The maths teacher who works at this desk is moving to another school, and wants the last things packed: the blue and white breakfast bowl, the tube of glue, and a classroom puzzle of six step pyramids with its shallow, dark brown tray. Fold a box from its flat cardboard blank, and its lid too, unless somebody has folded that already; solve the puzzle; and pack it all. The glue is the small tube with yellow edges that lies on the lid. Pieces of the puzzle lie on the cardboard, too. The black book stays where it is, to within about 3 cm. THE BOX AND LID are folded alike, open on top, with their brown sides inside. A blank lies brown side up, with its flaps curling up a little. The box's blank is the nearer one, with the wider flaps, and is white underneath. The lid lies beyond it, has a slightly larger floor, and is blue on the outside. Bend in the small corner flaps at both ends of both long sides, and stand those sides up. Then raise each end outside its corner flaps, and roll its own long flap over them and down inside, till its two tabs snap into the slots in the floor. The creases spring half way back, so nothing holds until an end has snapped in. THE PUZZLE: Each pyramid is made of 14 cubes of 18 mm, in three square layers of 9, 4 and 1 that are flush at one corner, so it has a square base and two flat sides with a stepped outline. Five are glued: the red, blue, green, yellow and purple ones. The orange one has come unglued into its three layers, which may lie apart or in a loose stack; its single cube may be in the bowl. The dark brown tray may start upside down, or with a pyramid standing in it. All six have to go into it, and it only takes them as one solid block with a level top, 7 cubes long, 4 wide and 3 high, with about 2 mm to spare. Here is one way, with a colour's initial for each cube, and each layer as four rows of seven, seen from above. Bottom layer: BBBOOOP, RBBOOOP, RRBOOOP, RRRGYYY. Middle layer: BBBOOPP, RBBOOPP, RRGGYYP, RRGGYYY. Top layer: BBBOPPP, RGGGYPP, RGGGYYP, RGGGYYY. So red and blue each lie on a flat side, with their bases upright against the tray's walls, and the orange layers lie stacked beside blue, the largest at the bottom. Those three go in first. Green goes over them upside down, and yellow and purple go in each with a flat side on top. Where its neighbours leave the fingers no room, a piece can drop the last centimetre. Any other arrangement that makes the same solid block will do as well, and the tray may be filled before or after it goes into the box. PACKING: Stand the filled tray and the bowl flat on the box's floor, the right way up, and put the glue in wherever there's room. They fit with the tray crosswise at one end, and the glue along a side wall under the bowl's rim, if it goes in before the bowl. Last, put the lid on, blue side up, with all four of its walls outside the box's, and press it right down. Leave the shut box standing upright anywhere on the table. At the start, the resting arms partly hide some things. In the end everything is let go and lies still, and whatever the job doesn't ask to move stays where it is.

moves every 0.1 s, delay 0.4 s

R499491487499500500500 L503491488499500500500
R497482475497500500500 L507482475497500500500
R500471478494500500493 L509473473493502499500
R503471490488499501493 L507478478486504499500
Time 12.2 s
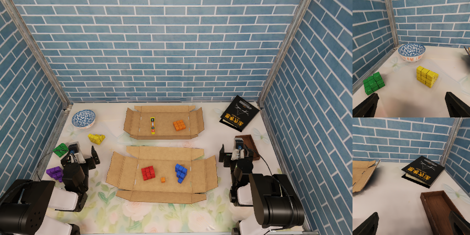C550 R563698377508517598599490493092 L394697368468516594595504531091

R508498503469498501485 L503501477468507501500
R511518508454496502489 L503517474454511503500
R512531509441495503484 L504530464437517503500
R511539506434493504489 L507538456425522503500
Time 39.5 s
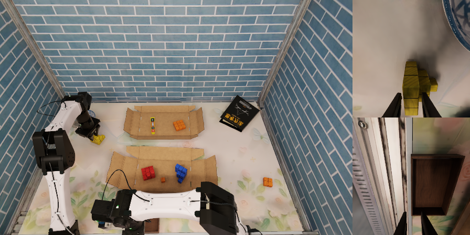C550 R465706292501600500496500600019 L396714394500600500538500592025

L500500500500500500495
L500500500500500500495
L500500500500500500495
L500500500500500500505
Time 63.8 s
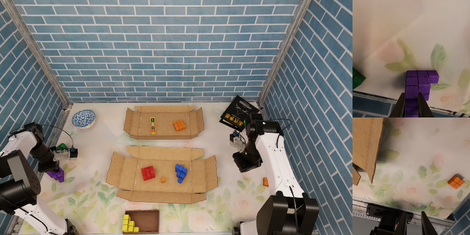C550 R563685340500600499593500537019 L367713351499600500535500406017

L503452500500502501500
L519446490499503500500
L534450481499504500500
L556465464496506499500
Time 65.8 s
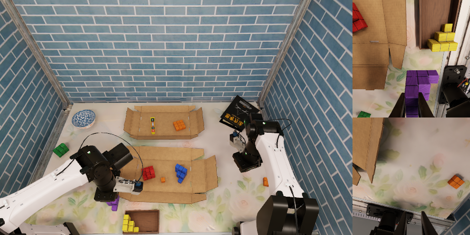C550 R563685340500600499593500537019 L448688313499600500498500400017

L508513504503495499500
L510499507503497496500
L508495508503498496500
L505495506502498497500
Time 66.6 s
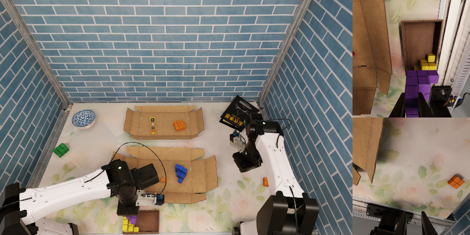C550 R563685340500600499593500537019 L460695306498600498503499400017

L504495505
L504495505
L504495505
L504495505
L502496504
L501498503
L499500501
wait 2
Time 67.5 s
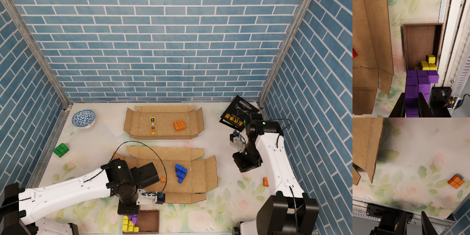C550 R563685340500600499593500537019 L461694307500600499503499400017

L501507503
L503514506500499500500
L503521506
L501526503
L499527500
L500526499
L499521495501501499500
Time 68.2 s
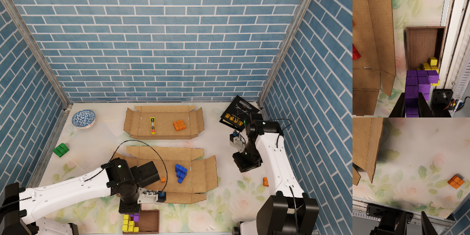C550 R563685340500600499593500537019 L462695309501600500505500400017

L499516491
L499509492
L500503494
L499502497
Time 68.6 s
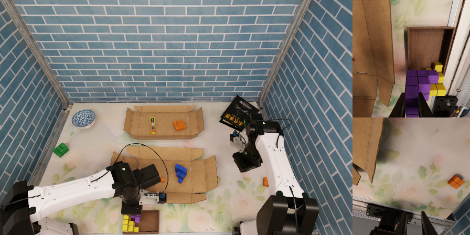C550 R563685340500600499593500537019 L462703309500600500505500400017

L497504498500501501500
L496504497
L496504497
L496504497
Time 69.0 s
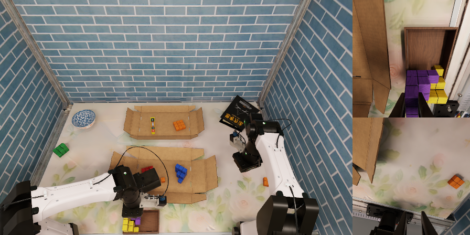C550 R563685340500600499593500537019 L462705308501600500506500400017

L496504497
L496504497
L496504497
L496503497
L498502498
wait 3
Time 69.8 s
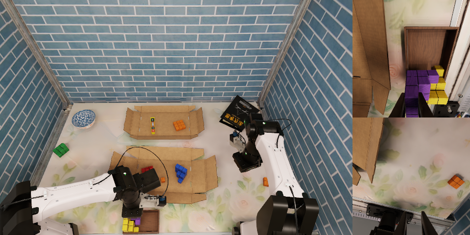C550 R563685340500600499593500537019 L461706308500600500506500400017

L497502496500502499500
L495504494
L496503494
L499499497
L502497500
L501497501501501499500
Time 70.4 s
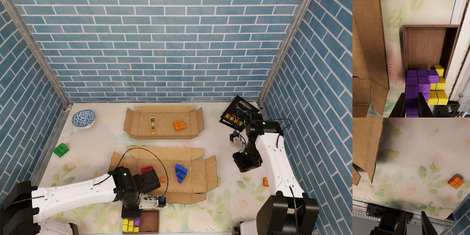C550 R563685340500600499593500537019 L460707307499600500505500400017

L501497501
L501497501
L501497501
L501497500
L501497500
L501497500
L501497500
L501497500
L501497500
L501498500
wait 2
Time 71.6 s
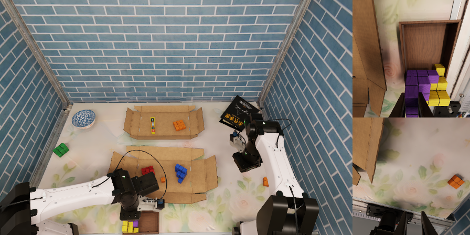C550 R563685340500600499593500537019 L460707306499600500504501400017

L500502500
L500505499
L500508499501501499500
L500509498
L499510499
L500510499500500500500
L499509499
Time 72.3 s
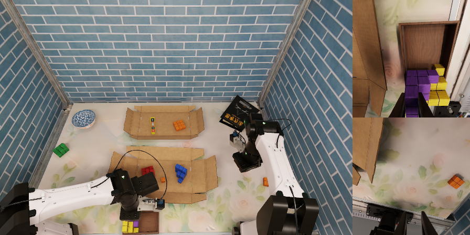C550 R563685340500600499593500537019 L460707306500600501503501400017

L499510499
L499512499499500501500
L499512499
L499510499
